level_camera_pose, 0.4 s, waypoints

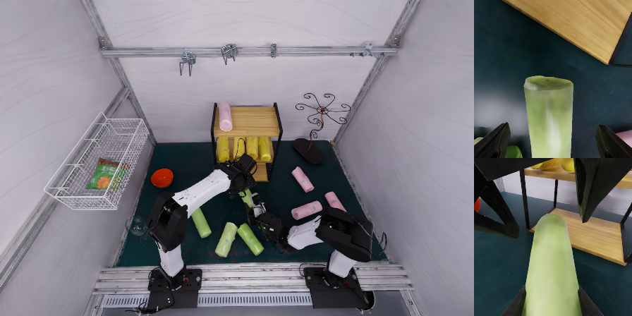R 55 787 413, -42 24 87, 90 -2 44, 42. L 18 745 470, 16 91 39, 87 -32 38, 81. Camera 892, -1 76 65, 100 1 0
R514697353458524587590498544042 L504686367516591539587468538081

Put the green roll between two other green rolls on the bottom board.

R518694348457519588590503544000 L502674360516590540586468539082
